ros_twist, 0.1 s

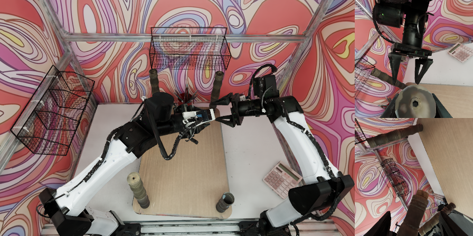R 350 -99 366, 30 83 -47, -46 -31 -83, 65. L 270 -38 423, 41 -87 -28, -81 -20 -54, 39. Camera -112 61 894, 63 -2 -78, -2 -100 1

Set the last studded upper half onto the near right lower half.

right_twist: {linear: {x: -0.006, y: -0.102, z: -0.082}, angular: {x: -0.57, y: -0.40, z: 0.04}}
right_gripper: {position: 0.066}
left_twist: {linear: {x: -0.069, y: -0.013, z: 0.000}, angular: {x: 0.05, y: 0.56, z: 0.31}}
left_gripper: {position: 0.033}
